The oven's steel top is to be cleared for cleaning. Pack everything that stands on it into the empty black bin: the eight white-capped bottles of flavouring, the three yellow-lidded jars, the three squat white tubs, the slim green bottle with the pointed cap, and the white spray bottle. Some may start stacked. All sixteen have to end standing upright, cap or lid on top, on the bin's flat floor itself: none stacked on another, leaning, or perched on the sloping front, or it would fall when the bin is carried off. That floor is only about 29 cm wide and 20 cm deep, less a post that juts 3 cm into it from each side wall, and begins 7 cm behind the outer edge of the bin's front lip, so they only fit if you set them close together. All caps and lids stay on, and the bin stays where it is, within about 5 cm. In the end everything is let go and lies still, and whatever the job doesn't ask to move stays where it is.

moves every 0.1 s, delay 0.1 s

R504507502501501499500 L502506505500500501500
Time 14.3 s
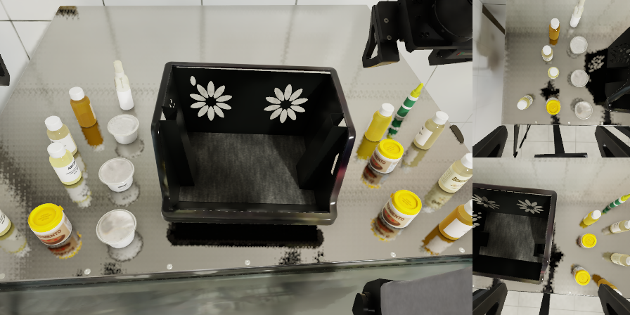C551 R561564349494588548599501512092 L426566330497589545600499507092

R508514505 L505511511501500502500
R514523509504502499500 L508519520503500502500
R519523512508504499500 L509520528507499503500
R521522514512504499500 L508519533511499503500
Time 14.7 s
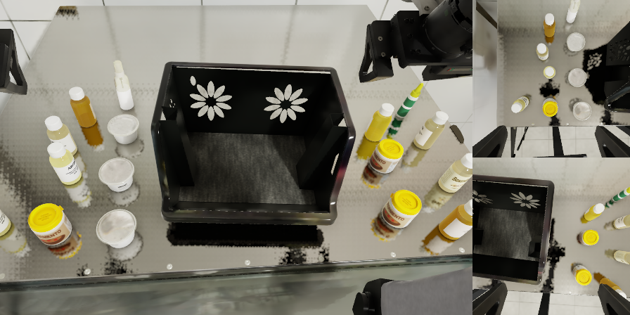C551 R563573350495590544599501510092 L429572333499591543600499504092

R521519518515504499500 L508515536514498503500
R520517521517503500500 L509511538517498503500
R519517523517503500500 L510509539518498503500
R519517524518503500500 L511508540519498503500
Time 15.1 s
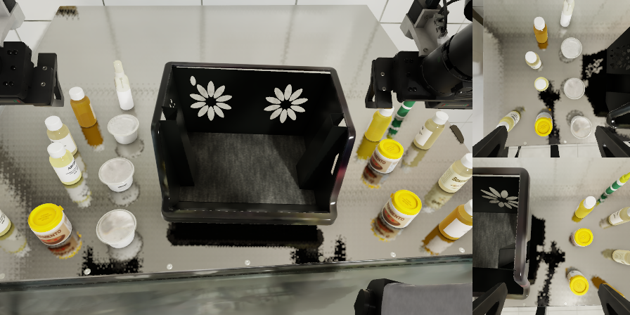C551 R571585352499588548600500503092 L434583341500588547600499502092

R519516524519503500500 L512507541520497503500
R520515524519504500494 L512506541520497503500
R521513525520504499494 L512506541520497502500
R521513526520503498500 L510508541520497502500
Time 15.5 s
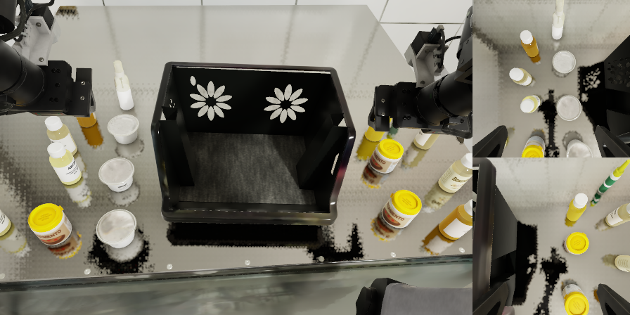C551 R577598355502584554600500496088 L441592350500583556600501500092

R521513526519503498500 L510511541519497501500
R520513526519503498500 L509516541516497501500
R520515526518503498500 L508518541515497501500
R518520525516503499500 L506519540515497501500
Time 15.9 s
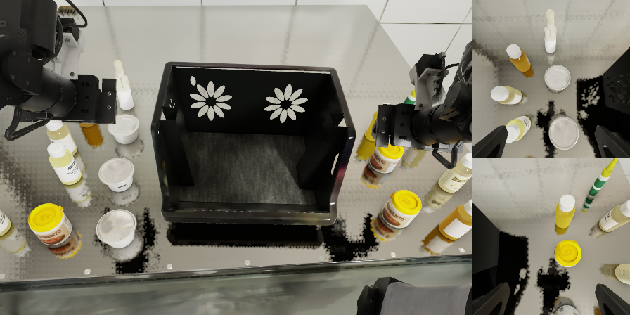C551 R583608359507578562600499490087 L445601358500577564600501499092

R517521525515503499500 L505520538514497501500
R515513524514502499500 L504521537514497501500
R513505522513502499500 L503519535513498500500
R509495518512501499500 L501509528512498500500
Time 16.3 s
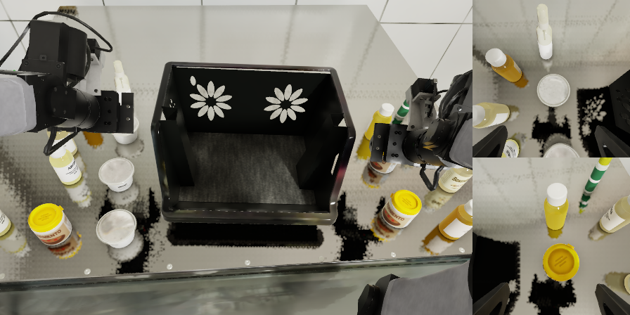C551 R588620362510574566599499487087 L448613366499573568600502499092

R506494515511501500500 L500506525510497500500
R505496511509500501500 L500504523510497500500
R504500509507500502500 L499508520508498500500
R503500508505500502500 L499508515506498501500
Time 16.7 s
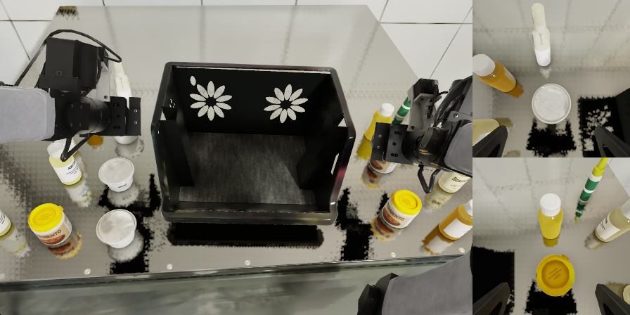C551 R590620365512570570599498486087 L449618372499570572600501500092

R501497507505500502500 L498505513506498501500
R500495506505500502500 L498502513506498501500
R500495505504500502500 L498504512505498501500
R499496504504499502500 L498504510504498501500
